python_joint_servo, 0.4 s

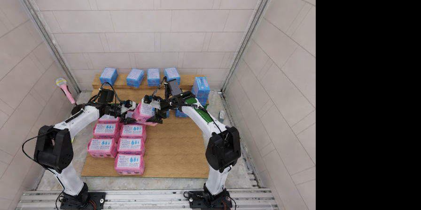R joints 25 105 96 -47 -45 -56, 359 -12 239, 8 81 -58, -99 -1 -15, 93. L joints -14 104 78 -28 60 59, 372 53 198, 5 -92 -40, 99 -1 16, 67. Camera -105 -59 860, 64 0 -77, -1 -100 -1
right.servo_j([0.428, 1.826, 1.682, -0.817, -0.787, -0.977])
right.gripper.move(0.093)
left.servo_j([-0.252, 1.806, 1.370, -0.490, 1.055, 1.037])
left.gripper.move(0.067)

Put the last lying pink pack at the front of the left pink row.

right.servo_j([0.426, 1.827, 1.663, -0.792, -0.760, -0.959])
left.gripper.move(0.026)
